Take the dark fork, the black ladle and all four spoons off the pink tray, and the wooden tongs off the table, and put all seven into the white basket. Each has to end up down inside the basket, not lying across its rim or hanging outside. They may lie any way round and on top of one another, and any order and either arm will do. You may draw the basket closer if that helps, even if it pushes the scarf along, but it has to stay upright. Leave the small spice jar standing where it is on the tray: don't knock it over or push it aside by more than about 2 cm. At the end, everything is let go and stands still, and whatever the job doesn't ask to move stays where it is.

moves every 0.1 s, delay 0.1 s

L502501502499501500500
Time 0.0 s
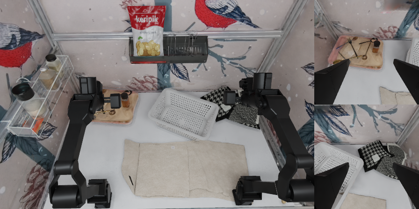C550 R591656391499565576600501501087 L438658388498565576600499504087

L509502508497503499500
L518505517495506498500
L528509524492510498500
L537513528489512497500
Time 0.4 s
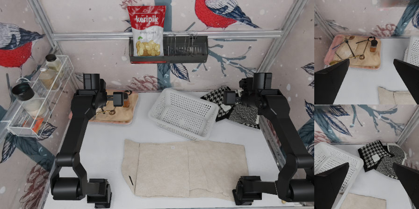C550 R591656391499565576600501501087 L444661394504570571600498497087

L545517531487514497500
L551524531486515497500
L555529530486516498500
L558534526485515498500
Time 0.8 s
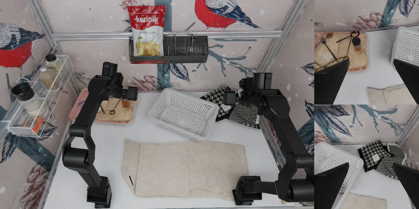C550 R591656391499565576600501501087 L466673407522583551596490475087

L558536520485514498500
L557537514486513498500
L551535508488512498500
L542531504490510499500
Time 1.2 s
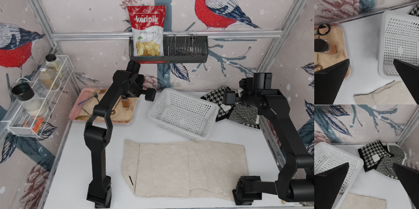C550 R591656391499565576600501501087 L486686412530590532591483463087

L532524501492508499500
L519515501495504500500
L508506500
hold
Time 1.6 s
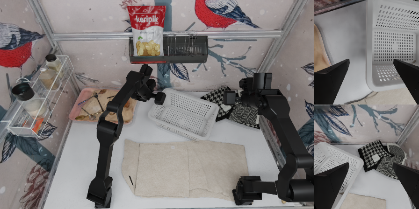C550 R591656391499565576600501501087 L494694412532592522588479458087

hold
L500498501
hold
hold
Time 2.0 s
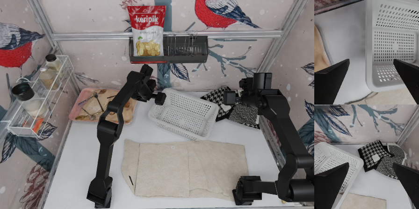C550 R591656391499565576600501501087 L494694412532592522588479458087

hold
hold
L502504502501501500460
L504508503501501500460
L504510503500501500474
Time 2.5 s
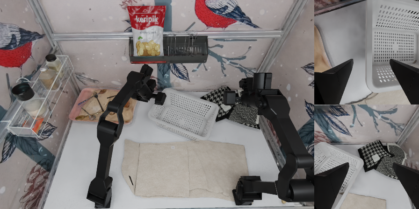C550 R591656391499565576600501501087 L495695413533592523588479458043

L503508503
L503508502500501500509
L502506501
L501505501
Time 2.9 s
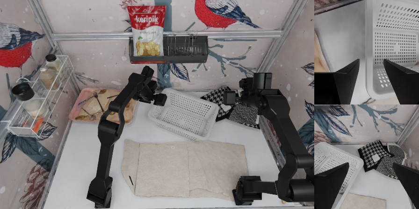C550 R591656391499565576600501501087 L496698413533592523588479457047

L502505501
L502507501
L502506501
L501506501
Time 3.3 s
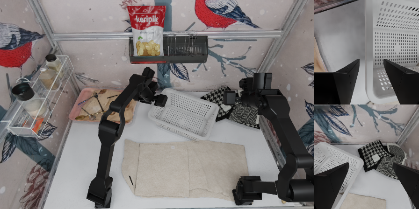C550 R591656391499565576600501501087 L496700414533592523588479457047

L501505501500501500500
L501505501
L501506501
L501506501
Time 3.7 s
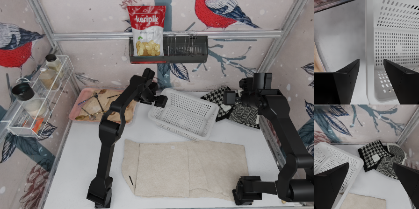C550 R591656391499565576600501501087 L497701414533592523588479456047

L501505500
L500504501
L500505500
L501506499
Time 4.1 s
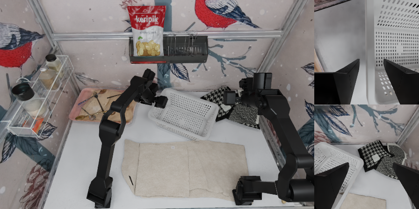C550 R591656391499565576600501501087 L497703414533592522587479456047

L500506500
L500504500
hold
hold
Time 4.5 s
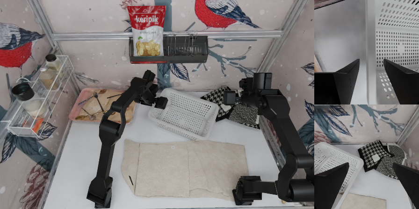C550 R591656391499565576600501501087 L497704414533592522587479456047

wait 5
L500500500501500500495
L500500500501500499495
L500499500500500499490
L500499500500500500490
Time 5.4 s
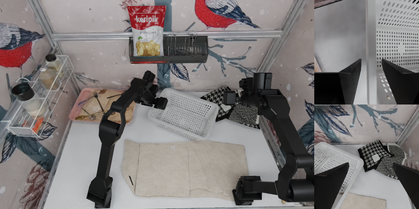C550 R591656391499565576600501501087 L497704414534591523587479456037

L500500500500500500490
L500501500500500500490
L500500500500500500490
L500500500500500500491
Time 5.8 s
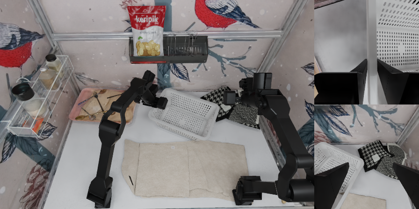C550 R591656391499565576600501501087 L497704414533592523587479456017

L500500500500500500495
L500500500500500500492
L500500500500500500492
L500500500500500500495
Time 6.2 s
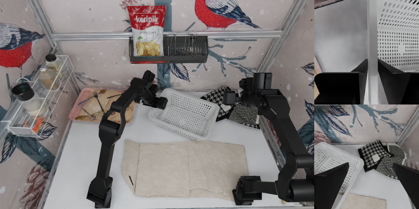C550 R591656391499565576600501501087 L497704414533592523587479456014

L500500500500500500493
L501500499500500500505
hold
hold
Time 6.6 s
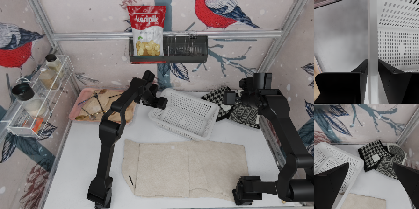C550 R591656391499565576600501501087 L497704414533592523587479456014

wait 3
L499499498
L498498492499496500500
L494497485499490501500
L492496477499485501500
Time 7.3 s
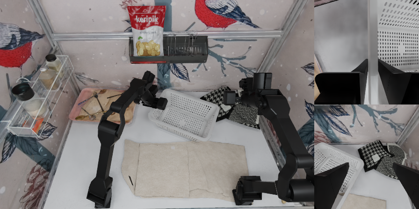C550 R591656391499565576600501501087 L496704411532592523590479461014

L489496471499482501500
L486498467499481500500
L484500465499480499500
L482503464500479499500
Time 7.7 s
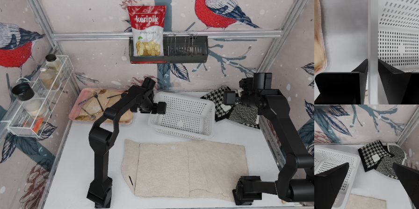C550 R591656391499565576600501501087 L491702398523593530597481485015

L482504466501481499500
L484505470501483499500
L486505478501487499500
L491503487501492499500
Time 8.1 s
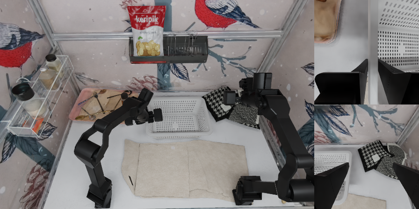C550 R591656391499565576600501501087 L485704385516592536598480509015

L496501495501496499500
hold
hold
hold
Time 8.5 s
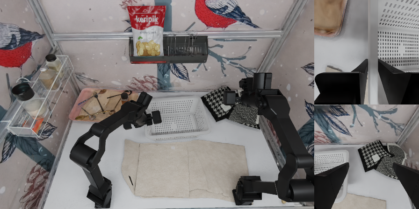C550 R591656391499565576600501501087 L484704384515591537597479510015

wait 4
L500499501500500500535
L500499500500500500535
L499497500500500500524
L500498499
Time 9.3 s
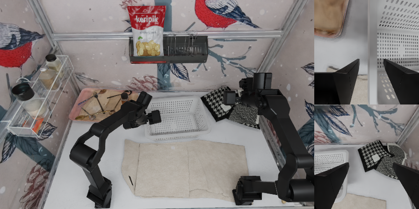C550 R591656391499565576600501501087 L484703385515591538597480511051

L499491500499498500500
L498486500499496500500
L498484500499496499500
L498485499499496499500
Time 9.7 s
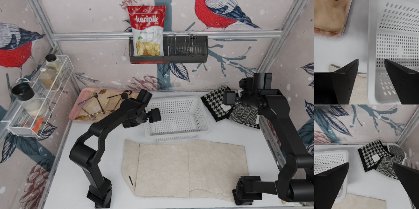C550 R591656391499565576600501501087 L483699385513592537597480515050

L497486499499496499500
L498485499499496499500
L498485499499496500500
L498486499499497500500
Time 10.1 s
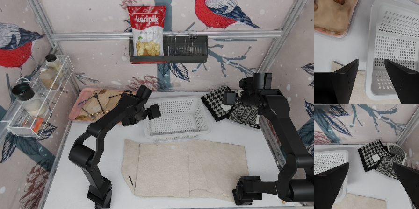C550 R591656391499565576600501501087 L482693385512592537596479521050

L499492500
L500498500
hold
hold
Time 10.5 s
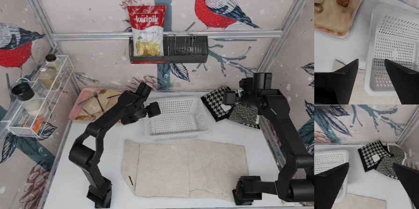C550 R591656391499565576600501501087 L481691386510592537595479524050

L498500503500498500500
L492500510499492500500
L483502520497484500500
L473504529495476499500
L463507535495469499500
L454509538495464500500
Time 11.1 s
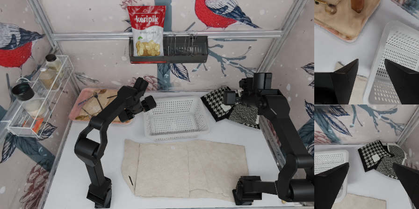C550 R591656391499565576600501501087 L470693397498594534580482557050

L446511539495460501500
L439514536496458501500
L434517533497457501500
L432519527497458502500
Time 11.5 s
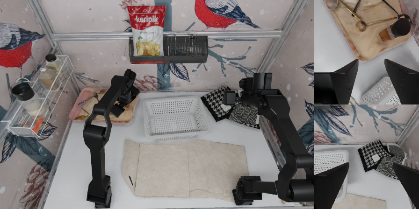C550 R591656391499565576600501501087 L445700411478595521535487593050

L431520520498459502500
L435520513499462503500
L441520508500467503500
L451517504500473503500
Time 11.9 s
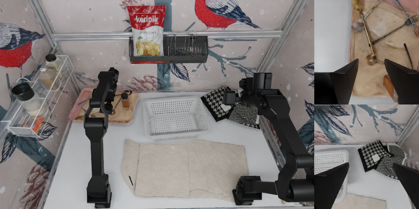C550 R591656391499565576600501501087 L420708416466594506486489598050

L463513500500480502500
L479507499500488502500
L492503500500496501500
hold
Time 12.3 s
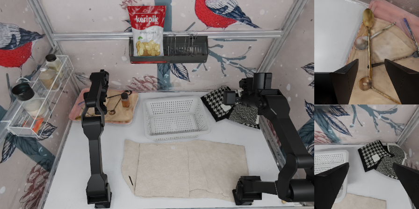C550 R591656391499565576600501501087 L412711416463593501472488595050

hold
hold
hold
L498504500500500500469
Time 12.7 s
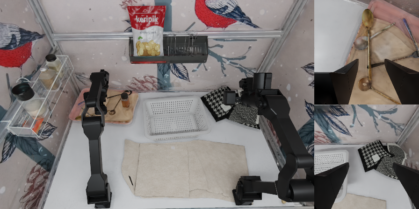C550 R591656391499565576600501501087 L412711416463593501473488596050

L496509500499500500469
L496511501499500499484
L496507500500500500506
L498507500
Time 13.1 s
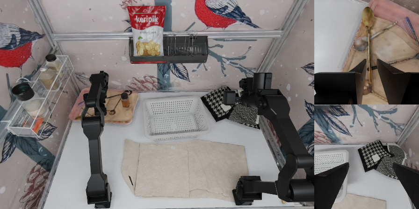C550 R591656391499565576600501501087 L411714416464593500473489596021

L498508500
L497507501
L497506500
L498505500
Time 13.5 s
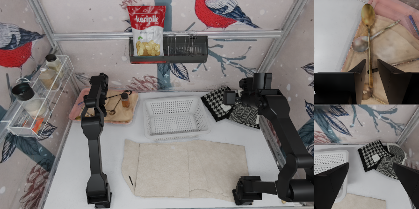C550 R591656391499565576600501501087 L410717416463593500473489596021

L498504500
L499503500
L499504500
L499505500
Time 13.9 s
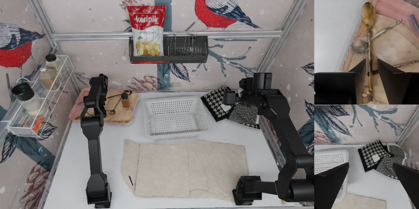C550 R591656391499565576600501501087 L409719416463593500473489596021

L499505500
L498505500
L499505500499501499500
L499505500
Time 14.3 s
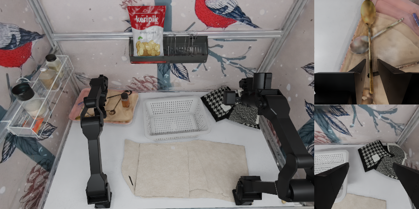C550 R591656391499565576600501501087 L409720416464593500473489596021

L499505500
L500503500
L500504500
L500504500
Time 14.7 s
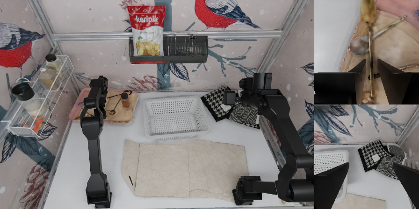C550 R591656391499565576600501501087 L409722416464593500474490596021

L500504500
L500503500
hold
hold
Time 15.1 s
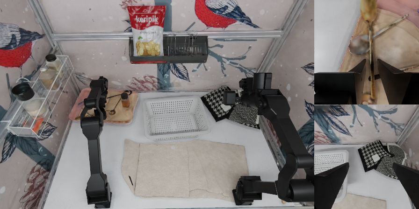C550 R591656391499565576600501501087 L409723416464593500474490596021

hold
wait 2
L500500500500500500479
L499500501500500501479
L500497500500500500493
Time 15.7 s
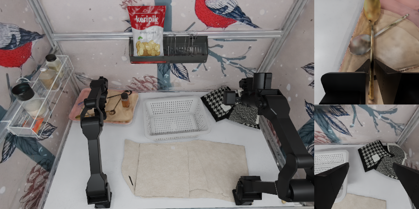C550 R591656391499565576600501501087 L409723416464593500474490596005

L500492500500500500495
L499488500499502501495
L497485501498504502495
L496486501497505503495
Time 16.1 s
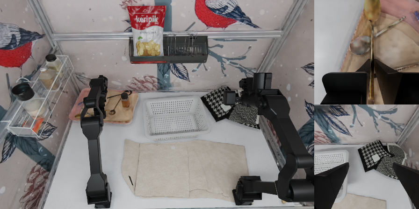C550 R591656391499565576600501501087 L408719416463593500477491597005

L496485501497505503495
L497489501499503502495
L499495500
hold
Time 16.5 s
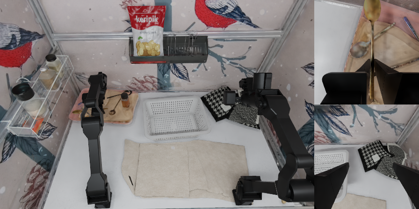C550 R591656391499565576600501501087 L407716416461592499481493598005

hold
hold
L504498501500502500495
L515493504500507499495
L531488506500515498495
